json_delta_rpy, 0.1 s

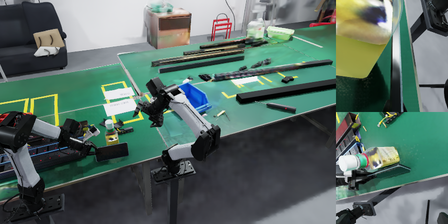R 139 -205 252, 41 46 -79, -31 -74 -59, 94. L 188 23 64, -21 -81 -54, -93 -1 38, 8. Camera -720 -31 938, 76 -26 -59, -32 -95 1

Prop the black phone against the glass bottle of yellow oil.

{"left": {"position": {"x": 0.2, "y": 0.1, "z": -2.0}, "rotation": {"roll": -0.3, "pitch": 0.0, "yaw": 0.2}, "grip": 0.00}}
